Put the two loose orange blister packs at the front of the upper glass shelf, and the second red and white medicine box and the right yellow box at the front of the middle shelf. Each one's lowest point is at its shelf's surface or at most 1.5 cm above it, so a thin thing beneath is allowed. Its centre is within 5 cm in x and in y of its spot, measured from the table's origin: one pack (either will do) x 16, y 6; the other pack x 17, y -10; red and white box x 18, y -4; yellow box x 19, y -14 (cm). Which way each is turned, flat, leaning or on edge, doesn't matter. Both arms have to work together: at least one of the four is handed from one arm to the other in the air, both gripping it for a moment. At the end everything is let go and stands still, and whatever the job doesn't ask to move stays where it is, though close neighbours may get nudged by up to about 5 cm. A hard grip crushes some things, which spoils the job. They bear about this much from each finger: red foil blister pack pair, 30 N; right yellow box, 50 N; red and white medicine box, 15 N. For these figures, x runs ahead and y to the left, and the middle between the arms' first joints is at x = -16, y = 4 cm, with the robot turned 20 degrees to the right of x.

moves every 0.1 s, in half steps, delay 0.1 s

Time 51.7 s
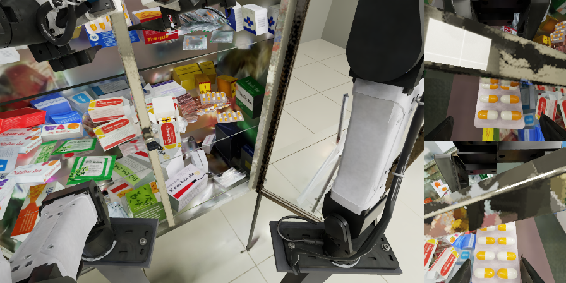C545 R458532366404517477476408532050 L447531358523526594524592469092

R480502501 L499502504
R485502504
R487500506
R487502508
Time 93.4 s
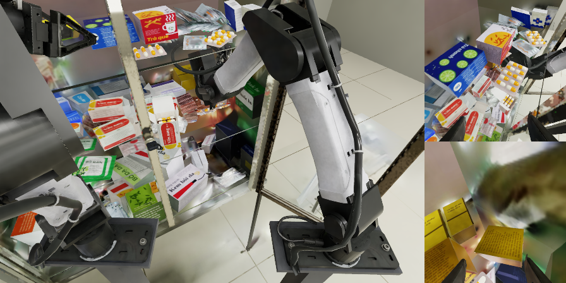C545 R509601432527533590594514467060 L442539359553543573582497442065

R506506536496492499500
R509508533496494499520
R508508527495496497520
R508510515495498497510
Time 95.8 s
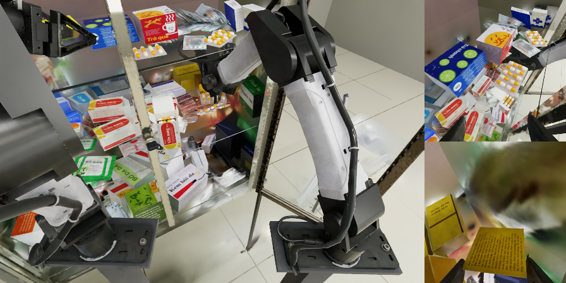C545 R512606439527543586593513465060 L442539359553543573582497442065

R502506498498500498493
R502506498498500498493
R502506498498500498495
R502506498498500498495
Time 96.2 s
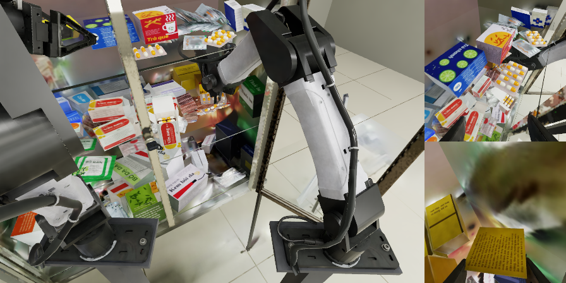C545 R512606439526543586593513465058 L442539359553543573582497442065

R501496496503500495506
R501484494509500494500
R501474492515500494500
R502464488517500491500
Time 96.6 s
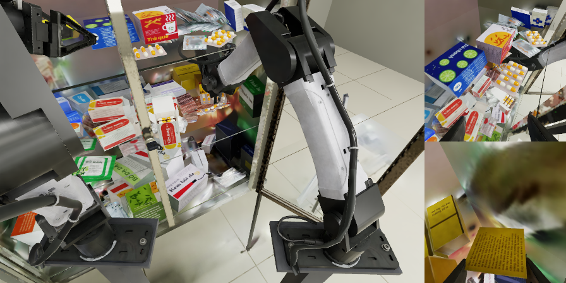C545 R512606439526541587593514466058 L442539359553543573582497442065

R502466488513500492500
R502468489509502494500
R501466492508502497500
R499466492508502499500
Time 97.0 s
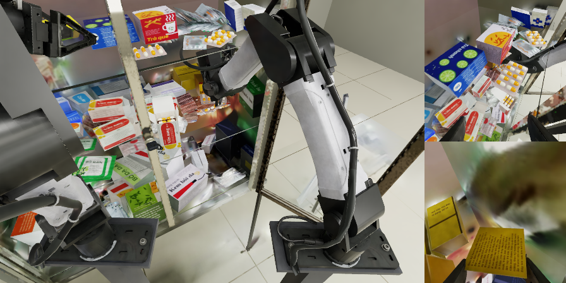C545 R513606439526538589594512467058 L442539359553543573582497442065

R499466492508502499500
R499466492508504499500
R501466494506504499500
R499466496506502501500
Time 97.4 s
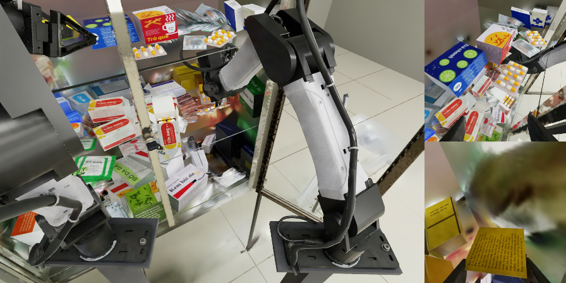C545 R513606438528537589593511466058 L442539359553543573582497442065

R498468498507500503500
R496470501507500503500
R494478503
R494490501
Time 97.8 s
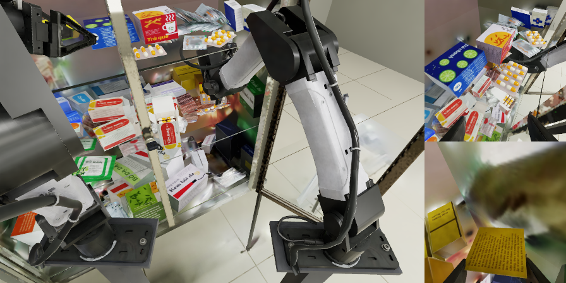C545 R514602438529535589593512465058 L442539359553543573582497442065

R494498501
R496498503
hold
hold
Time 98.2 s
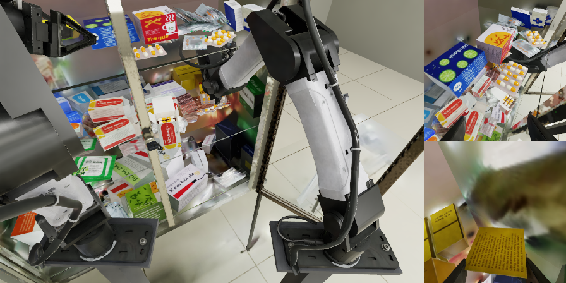C545 R513602438529534589593512466058 L442539359553543573582497442065

R488476498513496494500
R479454493526492486500
R476466479523492478500
R479488469511492470500
R487498470508496472500
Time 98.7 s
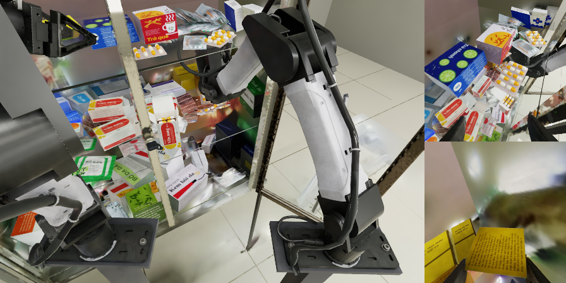C545 R509594437525518595595516472058 L442539359553543573582497442065

R494500475508500476500
R497508470509502480500
R496520464507502481500
R497530454505502483500
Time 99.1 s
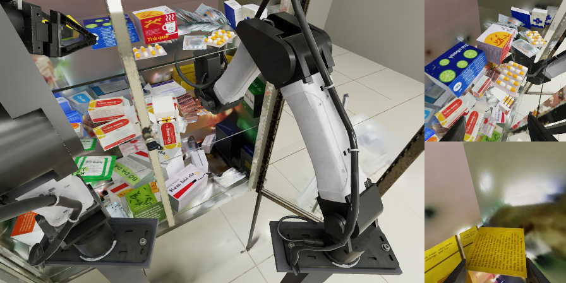C545 R507588432525503597596513475058 L442539359553543573582497442065

R494532450505500483500
R496530440504500487500
R499526431502498489500
R504534422495496495500
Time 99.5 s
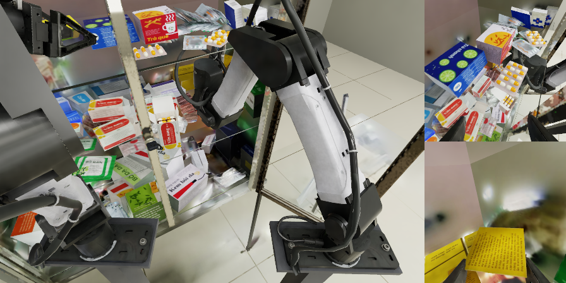C545 R505587422525494597596514476058 L442539359553543573582497442065

R507528420492494499500
R508514434495494505500
R510510436491494508500
R513518429485494506500
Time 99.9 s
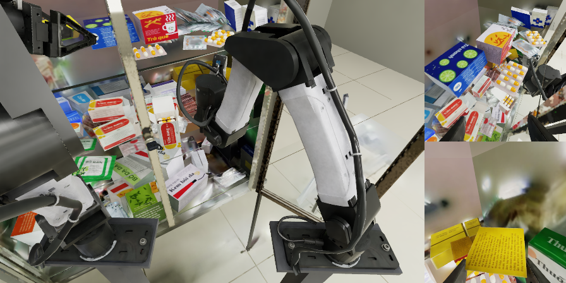C545 R506590411522497598597511479058 L442539359553543573582497442065

R513520431485494506500
R513520429485492508500
R514526425481490507500
R513524431483490507500
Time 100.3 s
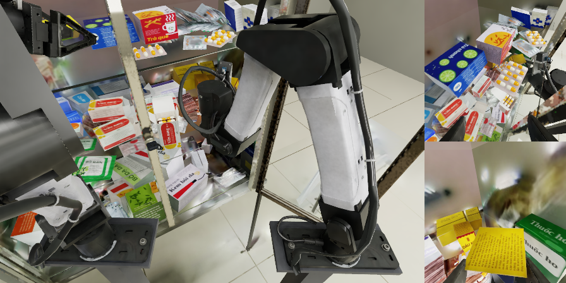C545 R509592397517508598598508483058 L442539359553543573582497442065

R508522438480486511500
R507530442474482512500
R515534465470480515500
R519534491468482517500
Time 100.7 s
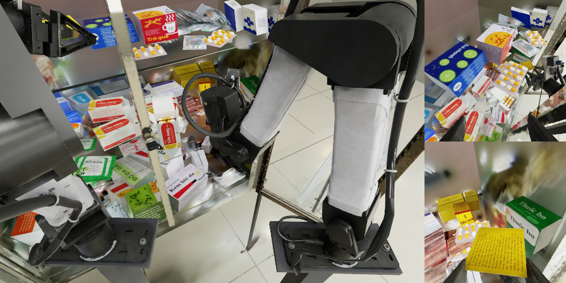C545 R512594387510521597599507488058 L442539359553543573582497442065

R516534524473486519500
R515530542479490518500
R503526542482490515500
R494524535486490512500
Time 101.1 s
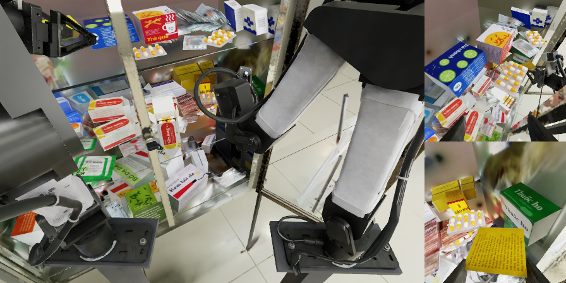C545 R517598390506534594599510490058 L442539359553543573582497442065

R489524530487492510500
R494532523487494506500
R497534521486494504500
R497534517488496502500
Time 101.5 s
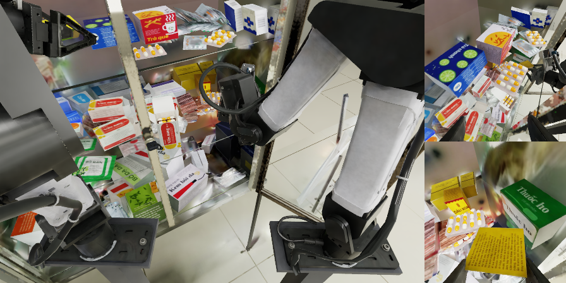C545 R518599393503537593599513492058 L442539359553543573582497442065

R494534513488496502500
R493536509490498500500
R495538509490498500500
R497540509490498500500
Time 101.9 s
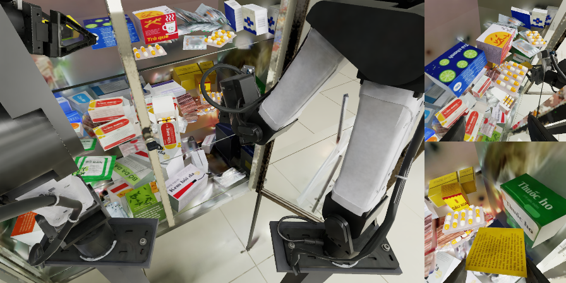C545 R518601393502540592599512493058 L442539359553543573582497442065

R497532509490498502500
R498528511492500501500
R498524511494500501500
R498524511494500501500
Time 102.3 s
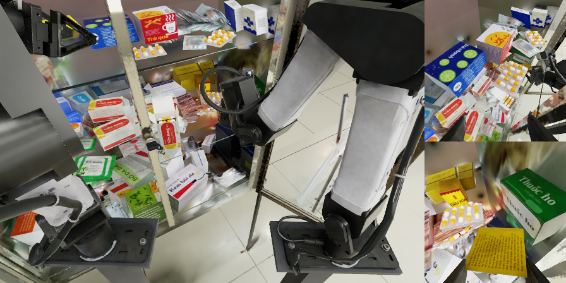C545 R518603393502541591599512493058 L442539359553543573582497442065

R498522511494500503500
R498522511494500503500
R497516509
R495508505
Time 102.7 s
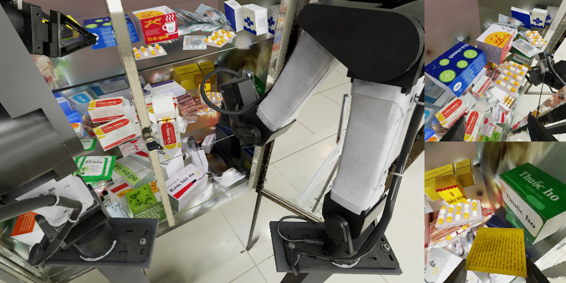C545 R518605393502543590599512493058 L442539359553543573582497442065

R496502503
hold
hold
hold
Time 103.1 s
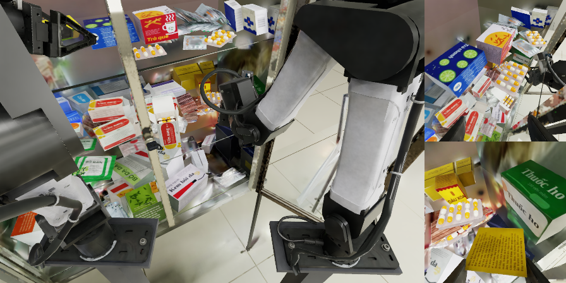C545 R517606394501543590599513493058 L442539359553543573582497442065

hold
R502500500500500498515
R502500500500500498515
R501490496502500498508
R503480491504500497500
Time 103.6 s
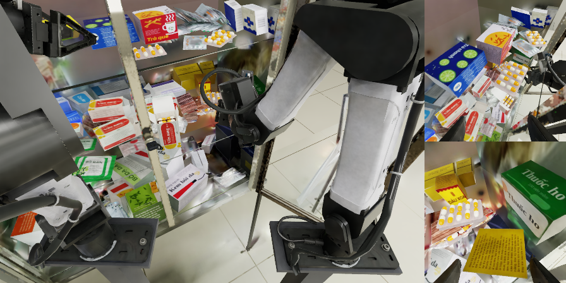C545 R517605394501543590599513493072 L442539359553543573582497442065

R499472482507496493500
R496464472508492489500
R480450475515482490500
R464444479519472491500
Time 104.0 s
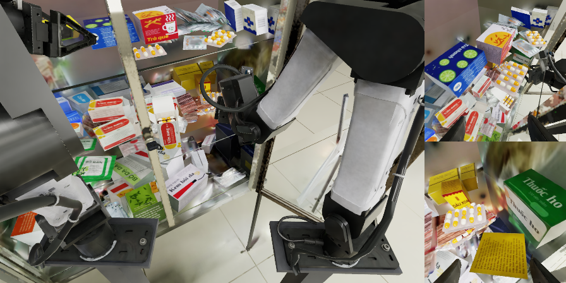C545 R516600393498539592599513496072 L442539359553543573582497442065

R458458501518466489500
R454478515516460483500
R446494519513454480500
R441506522513452478500
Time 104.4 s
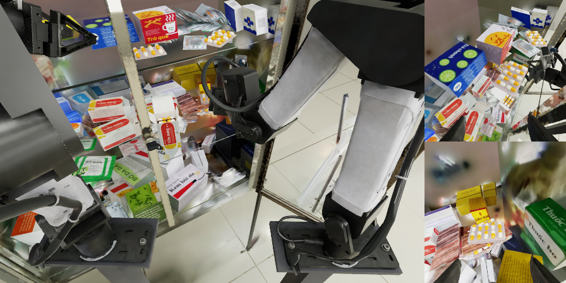C545 R509593396485528595599510513072 L442539359553543573582497442065

R430502519515448479500
R426500518515446481500
R426500516516444485512
R426500516516444487512
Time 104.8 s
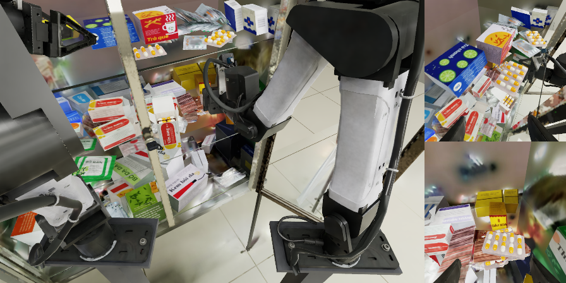C545 R501593401467522592594503533075 L442539359553543573582497442065

R423502514515444490506
R421502515515444492500
R421502513515442496500
R423506512514442496500
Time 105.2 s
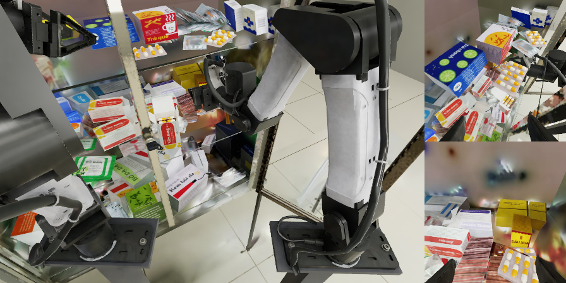C545 R490592407444516581582497557084 L442539359553543573582497442065

R426514508507442495500
R428518503503442493500
R429516501501440494500
R431510501501440496500
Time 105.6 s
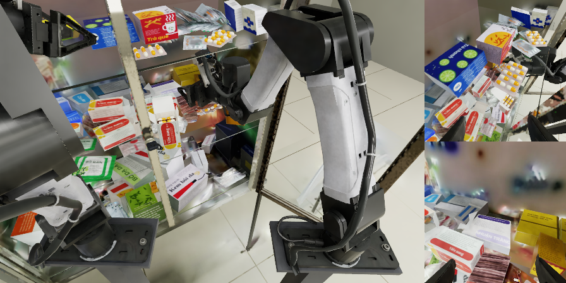C545 R480594412425516564565496576084 L442539359553543573582497442065

R435506498503440495500
R437504496504440497500
R446508490503444495500
R457514485503446495500
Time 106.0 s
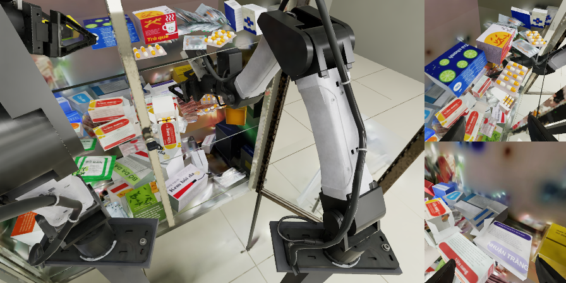C545 R470595416411518542542496590084 L442539359553543573582497442065

R475522472503450493500
R488528465503456491500
R494526462503464491500
R497520466505472495500
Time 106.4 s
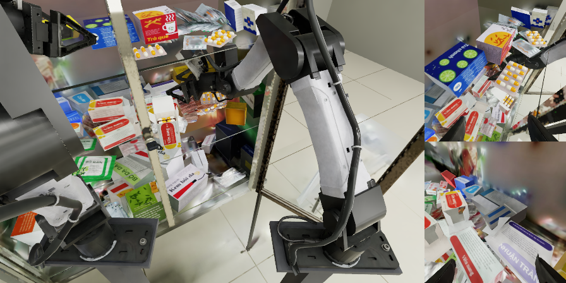C545 R468599414406523524524497597084 L442539359553543573582497442065

R497516470506476497500
R500518474503480495500
R502520477501482496500
R502518477501484496500
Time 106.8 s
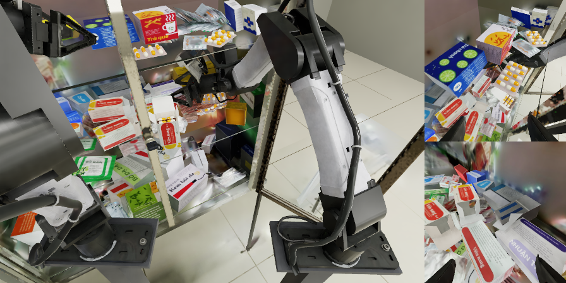C545 R468600411405525517516497599084 L442539359553543573582497442065

R503516479501484496500
R501514484502488498500
R500506488504490501500
R498508490502492502500
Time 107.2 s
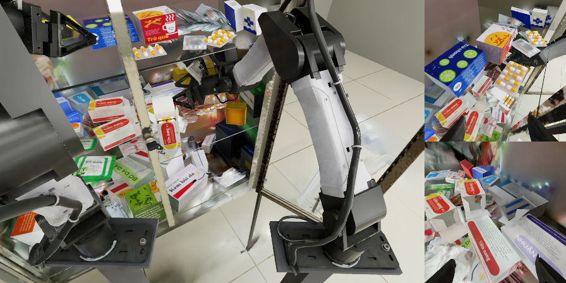C545 R469601409405527512512497599084 L442539359553543573582497442065

R498508490502494502500
R498508490
R498508490
R498510490
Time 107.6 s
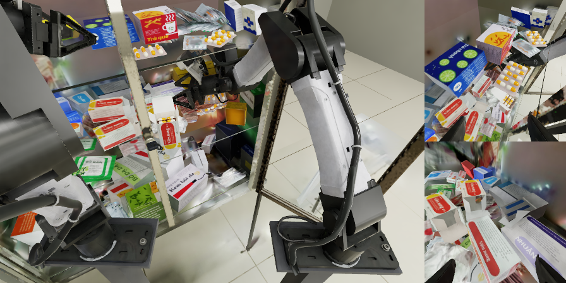C545 R469601409404526511510495599084 L442539359553543573582497442065

R499510492
R499506494
R499504496
R499504496
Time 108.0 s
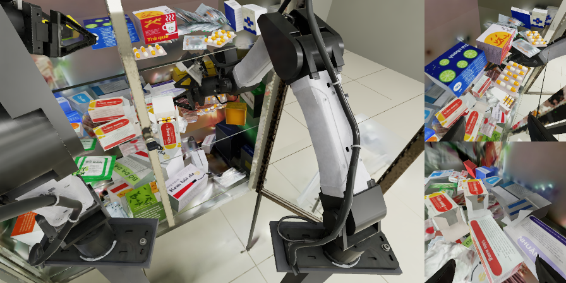C545 R469602408404526510509495599084 L442539359553543573582497442065

R501504496
R501504496
R501504496
R501504496
R501504496
R502504498
R500500498
hold
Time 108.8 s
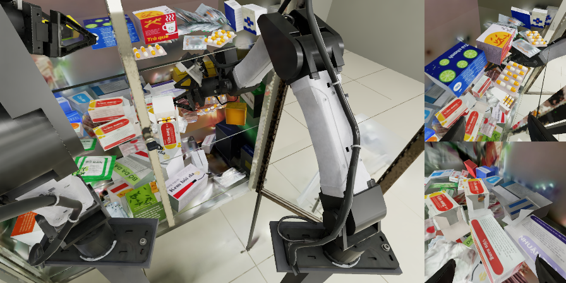C545 R469602408404526510509495599084 L442539359553543573582497442065

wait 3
R486506502497500494507
R472516504492498491507
R462516514496500490500
R449510520503500491500
R453508520505502491500
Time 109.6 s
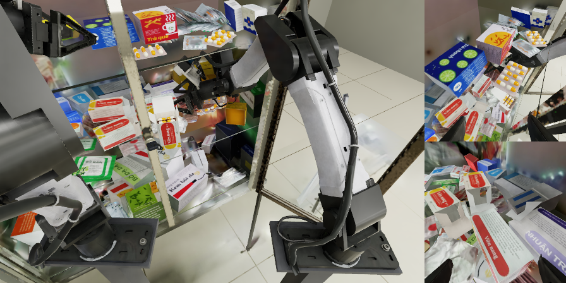C545 R466607407405532506507502600090 L442539359553543573582497442065

R459508521505502493500
R471504521507504495500
R477504520507504495500
R482504515505504495495
